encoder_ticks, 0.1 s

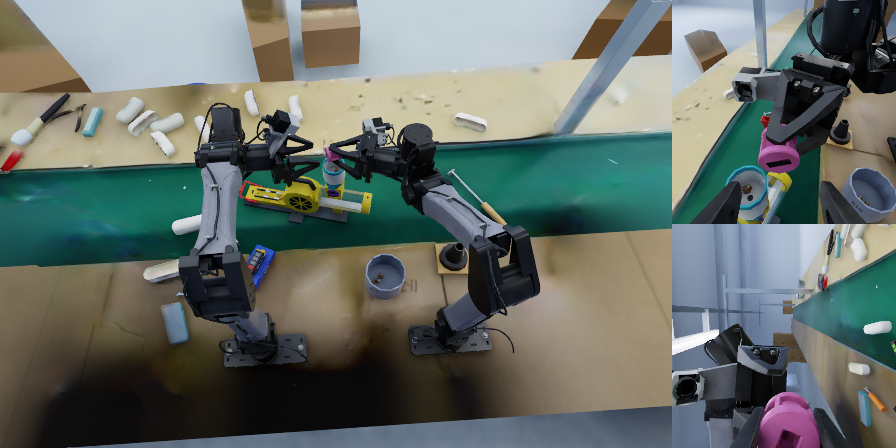R joints 17 86 59 24 -55 87, 358 29 311, 31 95 -2, 0 -2 -100, 33. L joints 2 89 88 -51 74 50, 345 84 327, 21 -95 -24, -97 -22 4, 52. Camera -193 49 982, 48 -1 -88, -6 -100 -2
2242,3021,2722,2324,1420,3034,33,2075,3063,3047,1462,2887,2620,52

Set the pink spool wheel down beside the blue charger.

2242,3022,2722,2324,1420,3034,0,2031,3042,2985,1659,2851,2479,53
